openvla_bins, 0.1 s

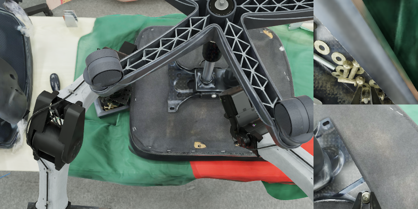R 275 6 858, 35 -30 89, 85 49 -17, 12. L -148 -12 940, -21 38 90, 93 37 6, 13. Camera 909, 0 -33 -94

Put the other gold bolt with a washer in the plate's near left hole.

128 128 128 128 128 128 15 128 128 128 128 128 128 16
